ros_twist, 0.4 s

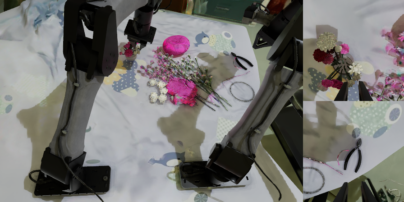R 427 -431 119, 26 10 -96, 73 -68 12, 23. L 468 14 79, 20 15 -97, -26 -95 -20, 18. Camera -80 -2 562, 52 -4 -85, -5 -100 2

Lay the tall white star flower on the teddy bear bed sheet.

right_twist: {linear: {x: 0.000, y: 0.000, z: 0.000}, angular: {x: 0.00, y: 0.00, z: 0.00}}
right_gripper: {position: 0.022}
left_twist: {linear: {x: 0.003, y: 0.001, z: 0.005}, angular: {x: 0.00, y: -0.02, z: 0.00}}
left_gripper: {position: 0.008}
